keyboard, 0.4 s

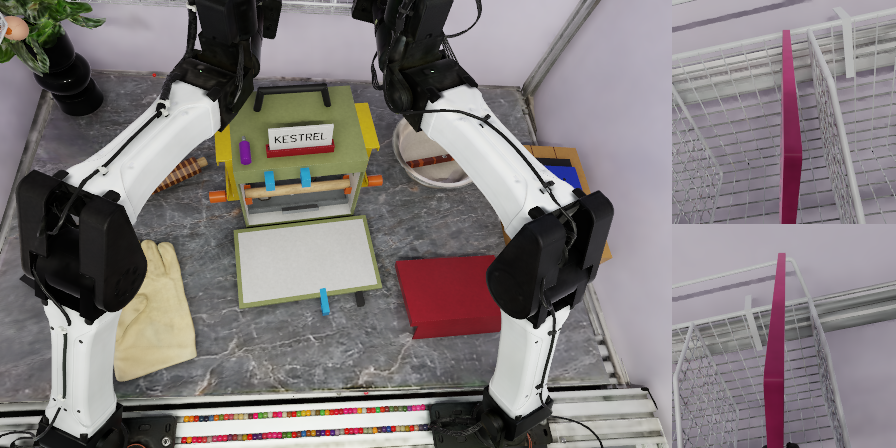R 109 355 604, -4 -1 100, 98 21 4, 5. L -101 396 616, -5 1 100, 98 21 5, 4. Camera 734, 8 89 45, 100 -9 0

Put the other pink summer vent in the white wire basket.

R> f12 w5 x4 L> x4
